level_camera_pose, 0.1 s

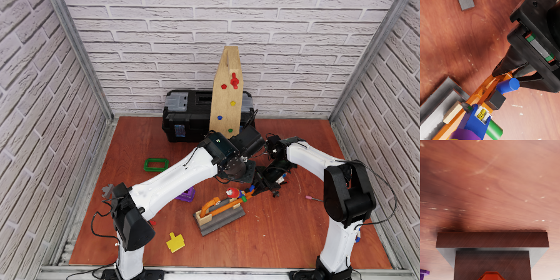R 175 813 407, -54 80 -27, 45 0 -89, 16. L 110 656 384, 31 91 29, 92 -21 -33, 0. Camera 887, 1 78 63, 100 -1 0
R544703352446580473545500411016 L527664346531591529592479467000

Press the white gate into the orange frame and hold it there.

R544703352446580474544500410000 L528668346523594524597479488000
